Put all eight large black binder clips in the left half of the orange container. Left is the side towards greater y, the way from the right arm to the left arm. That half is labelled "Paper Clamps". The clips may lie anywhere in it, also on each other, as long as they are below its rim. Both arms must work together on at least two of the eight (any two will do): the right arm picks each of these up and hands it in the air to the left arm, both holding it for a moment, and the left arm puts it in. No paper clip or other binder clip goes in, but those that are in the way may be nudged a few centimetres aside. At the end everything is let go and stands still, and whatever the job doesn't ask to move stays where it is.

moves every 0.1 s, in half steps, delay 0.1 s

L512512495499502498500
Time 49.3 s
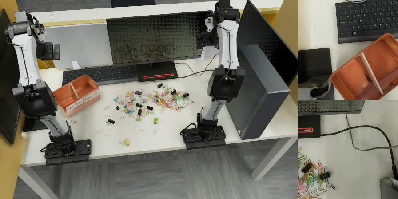C550 R568668469496589546599499511095 L392667450495587548599500510095

L523522491495504495500
L567560469484514490500
L607586449476524488500
L639608433470530489463
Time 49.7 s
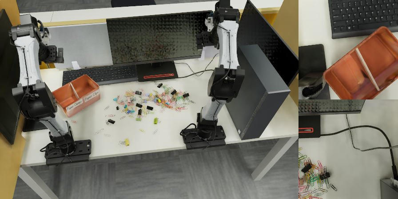C550 R568668469496589546599499511095 L398674448500590543600497505095

L644610430467528492463
L643612435469528501479
L642614439468526505500
L644616440472526512500
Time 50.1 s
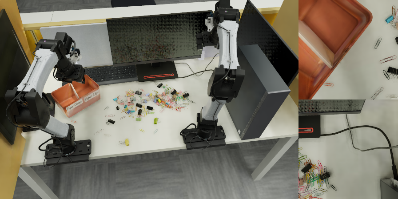C550 R568668469496589546599499511095 L424693436512596523598492480058

L645616442473526516500
L628618448479526520500
L608616454483524521500
L561590467490514516500
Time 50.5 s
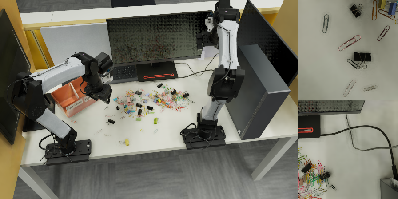C550 R568668469496589546599499511095 L450712425508600505590495457058

L525564479495506513500
L500532492498498510500
L489516493498498508500
L485508492498498508500
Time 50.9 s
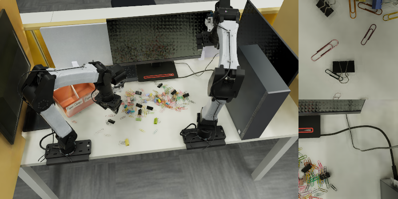C550 R568668469496589546599499511095 L456722422504600501588497452058

L483508492498500510500
L484506490496500509500
L484506490496500509500
L484506490496500509500
L484506490496500509500
L484506490496498509500
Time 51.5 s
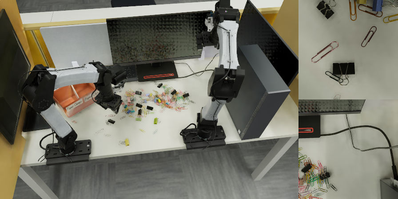C550 R568668469496589546599499511095 L456722422504600501588497453058

L486504490496498507500
L490504491
L493502494
L497500497
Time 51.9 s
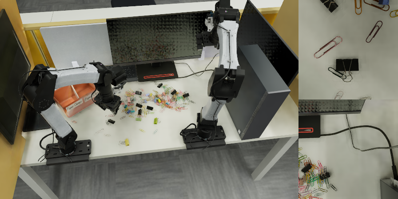C550 R568668469496589546599499511095 L455723421501600500588499453058

hold
hold
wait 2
L505514505503500497500
L510530509506500493500
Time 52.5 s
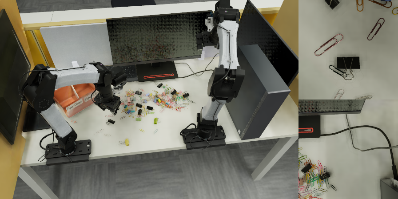C550 R568668469496589546599499511095 L454723420500600499588500453058

L512550511506500493500
L515560514508500492500
L515556514506500493500
L514550511506500493500
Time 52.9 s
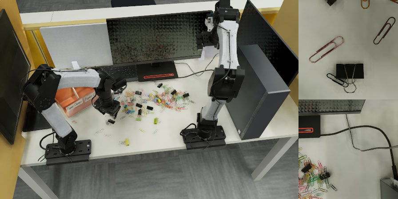C550 R568668469496589546599499511095 L453731419499600499588500453058

L515536514506500493500
L514528511505500495500
L514522511505500495500
L512522511505500495500
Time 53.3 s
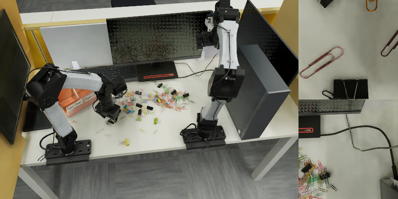C550 R568668469496589546599499511095 L453737419499600499588500453058

L508522508
L507522506
L507516506503500497500
L507510506
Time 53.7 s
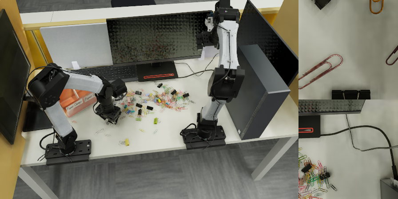C550 R568668469496589546599499511095 L453741419499600499589500453058

L508504508
L507502506
L507502506
L507502506
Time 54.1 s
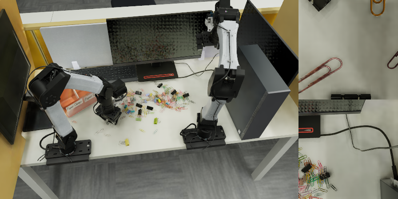C550 R568668469496589546599499511095 L453741419500600499589500453058

L505500505
L503500503
hold
hold
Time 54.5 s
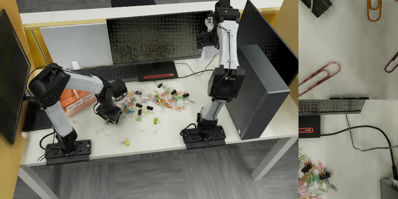C550 R568668469496589546599499511095 L454741420501600500589500453058

hold
hold
L500500500498500501462
L500500500498500501462
L500500500498500501480
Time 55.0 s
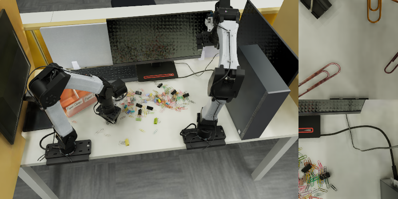C550 R568668469496589546599499511095 L454741420501600500589500453036

L500500500500500500490
L500500500500500500490
L500500500500500500490
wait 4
L492488490495502505490
L482476481492502508490
L474438481489508510490
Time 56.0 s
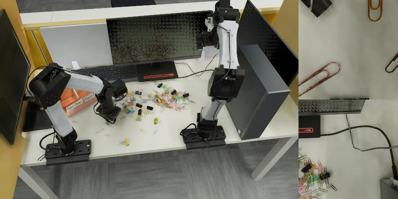C550 R568668469496589546599499511095 L453741420499600499589500453031

L471402485490516506490
L444372509497528497490
L412364526500538492490
L375372542504544493490
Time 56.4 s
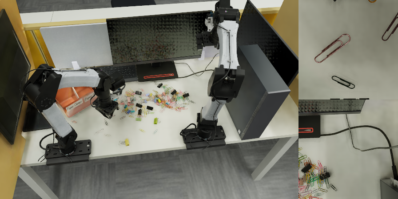C550 R568668469496589546599499511095 L449728421499600498586500448031

L363382549508550494490
L358410563514552495490
L358434571519552496490
L356466577522550503490
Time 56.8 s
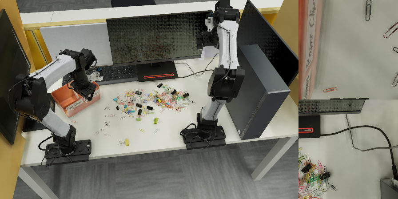C550 R568668469496589546599499511095 L426711433502600505580502440031

L358484585525546506490
L378524588525538508490
L395552588527528508490
L439578568523520506490
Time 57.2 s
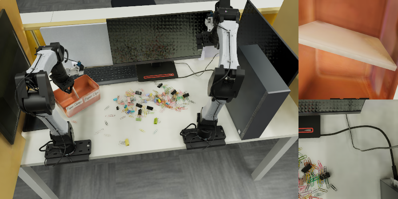C550 R568668469496589546599499511095 L403710442499599510574507433031

L471596544518512502490
L495592528513508499490
L503582523513504499490
L504558519511502498490
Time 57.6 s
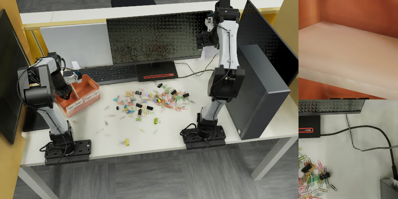C550 R568668469496589546599499511095 L396728446498599512569510429031

L505542515509502498490
L505520514509502498490
L506508510507502498490
L504502507505502497490
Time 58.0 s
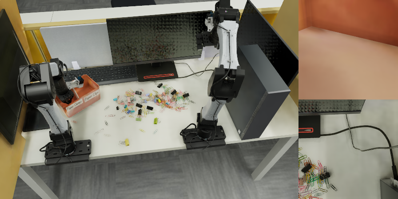C550 R568668469496589546599499511095 L396735446498599512569510429031

L504500507505502497490
L504500507505502497490
L504498507505502497490
L504498507505502497514
L505500505505502497507
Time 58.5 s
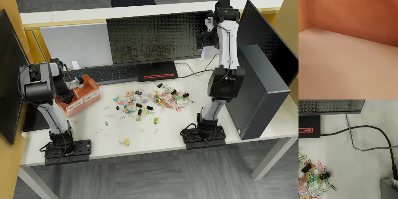C550 R568668469496589546599499511095 L396735447498599512569510429032

L505500503
L506500501
L504498501
L502496500
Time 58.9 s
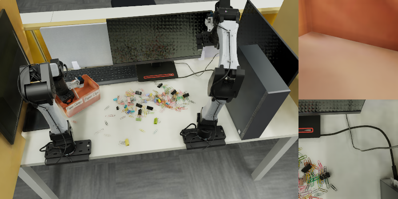C550 R568668469496589546599499511095 L397736447499599514569510428038

hold
hold
L500496500
hold
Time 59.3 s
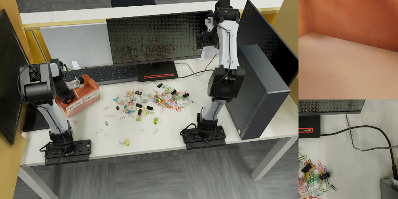C550 R568668469496589546599499511095 L397735447499599514569511428038

hold
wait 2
L501488486492500498500
L505478470486500497500
L508436465484498496500
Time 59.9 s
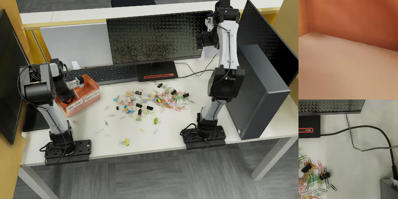C550 R568668469496589546599499511095 L397735446500599513569510428038

L509396469488498497500
L527370480494502499500
L548368481494506499500
L598402476490516498500
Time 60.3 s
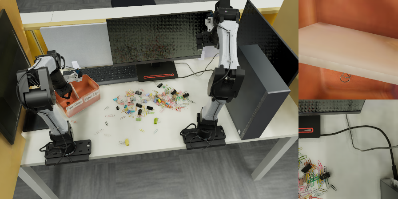C550 R568668469496589546599499511095 L399719445500599513568510427038

L629434475488524499500
L653468473488530499500
L655484477489530502500
L655496488493530502519
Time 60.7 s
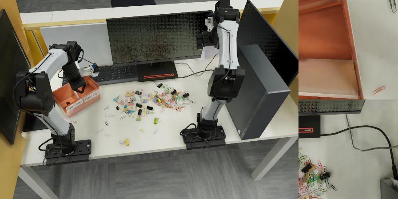C550 R568668469496589546599499511095 L422709443504599511550507414038

L657508496495532503520
L658536501497532503511
L662560504499534504500
L663576500499534506500
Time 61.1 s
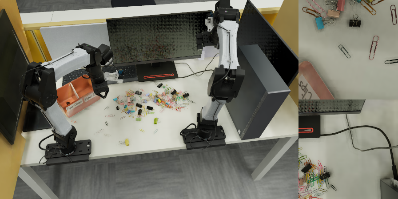C550 R568668469496589546599499511095 L450712438506600504527503404057

L663582500498536508500
L652566499500534508500
L644548499500534508500
L608524505503524505500
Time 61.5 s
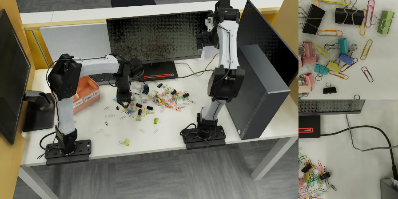C550 R568668469496589546599499511095 L476725434501600498502498400057

L574510507503514503500
L531504507503506505500
L508504510502500507500
L498508508500498508500
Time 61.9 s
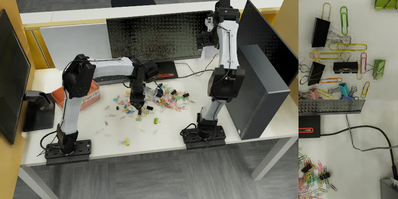C550 R568668469496589546599499511095 L489726434503600499493500400057

L496510507500498508500
L496510507500498508500
L496510507501500506500
L496510507501500506500
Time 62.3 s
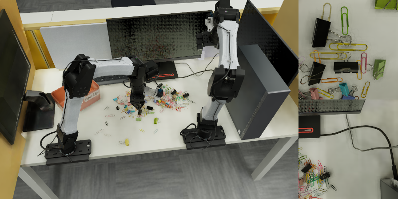C550 R568668469496589546599499511095 L489726434503600499493499400057

L496510507
L499506504
hold
hold
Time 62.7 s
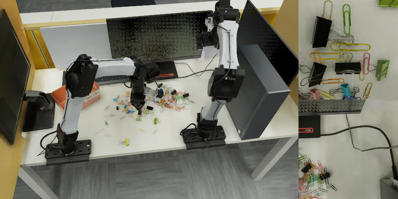C550 R568668469496589546599499511095 L489727435500600499493499400057

hold
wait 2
L512514503502496499494
L522528503503494495494
L519546505503494495500
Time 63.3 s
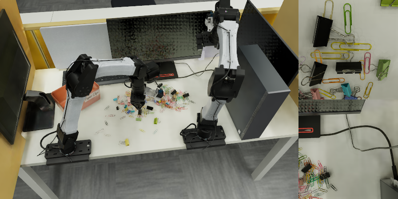C550 R568668469496589546599499511095 L489727435500600500493500400053

L514558503
L505556497500498498500
L501548496
L504538499500500498500
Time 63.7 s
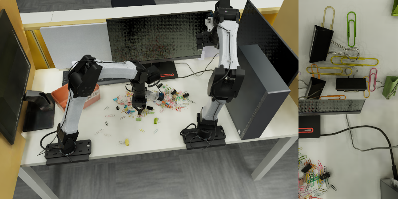C550 R568668469496589546599499511095 L490734435500600500495500400052

L502532499
L502534499
L499534496500500502500
L497530495
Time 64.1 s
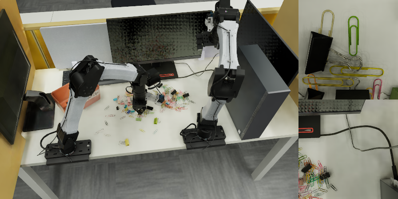C550 R568668469496589546599499511095 L490738436501600500495500400052

L498526493
L496520493
L496516493
L497512495
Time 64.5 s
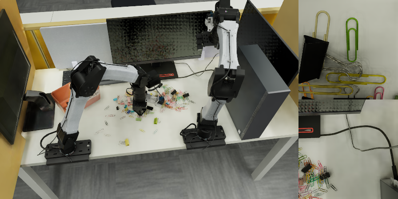C550 R568668469496589546599499511095 L490740435500600500495500400052

L497510495
L497510495
L497510495
L499508496498498501469
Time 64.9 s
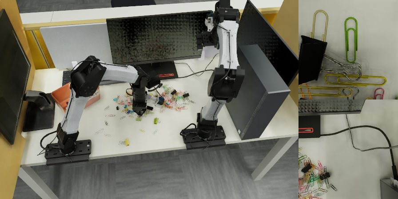C550 R568668469496589546599499511095 L490741435500600500495500400052

L500504498498498500469
L500502500500498500483
L500502500500500500490
L500502500500500500490
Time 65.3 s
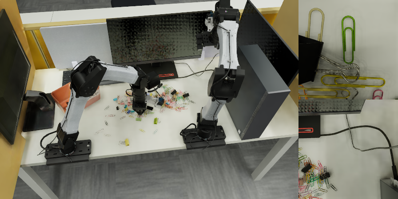C550 R568668469496589546599499511095 L490741435500600500495500400031

L500502500500500500490
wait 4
L491490494497500503490
L482478488494500507490
L474440488494498509490
L466402488493496511490
L434366499499488506490
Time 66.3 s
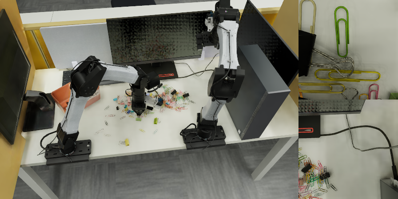C550 R568668469496589546599499511095 L488740433496600498495497400031

L404342508506478501490
L357336515508468502490
L329350517507464504490
L318396512504464507490
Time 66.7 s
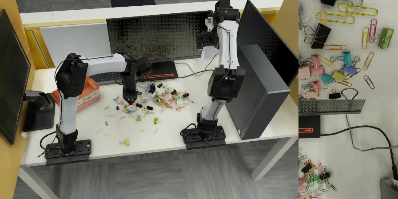C550 R568668469496589546599499511095 L476719437499600501507501400031

L319432508504466509490
L320464504502468509490
L324478507504470509490
L325482508504472509490
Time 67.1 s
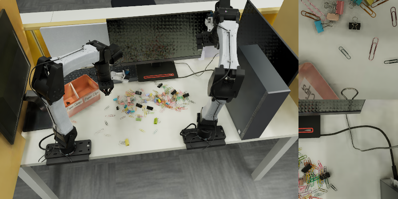C550 R568668469496589546599499511095 L447710441495600502531503405031

L327482510504472509490
L330482515506472508490
L331484517506472508490
L345510523510474509490
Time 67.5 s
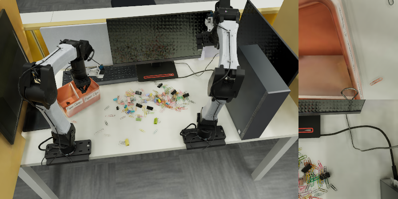C550 R568668469496589546599499511095 L418709444491600501552506415031

L357532532515476508490
L401568528513484507490
L437588530511490505490
L474594523508498502490
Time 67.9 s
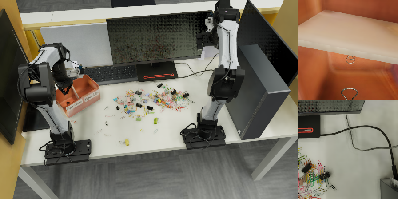C550 R568668469496589546599499511095 L396717446487599501566509426031

L490586518508502502490
L495564513508502500490
L496548509506502499490
L496524507504502499490
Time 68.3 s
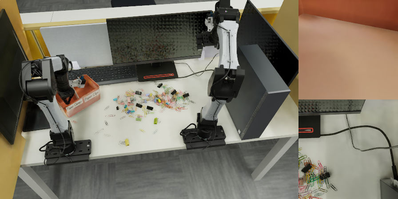C550 R568668469496589546599499511095 L395733445487599499566507426031

L495510505
L495498503
L496496501
L498494500
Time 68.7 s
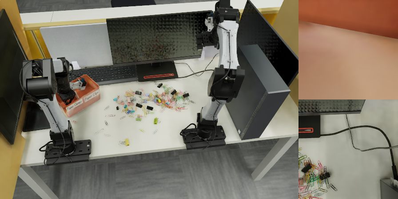C550 R568668469496589546599499511095 L395736445487599499566508425031

L498492500
L496492499500502500514
L498492500500502500507
L498492500
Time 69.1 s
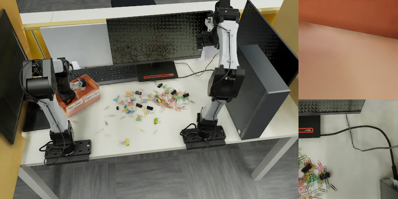C550 R568668469496589546599499511095 L395736445487599499566508425037

L498492500
L498492500
L498492500
L500492502
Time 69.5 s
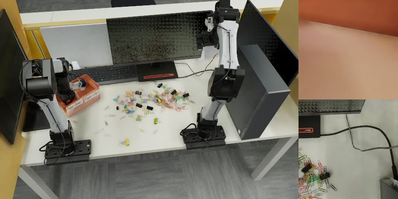C550 R568668469496589546599499511095 L395736445487599499566508425038

L499492504
L501494506
L501496506
L499498504
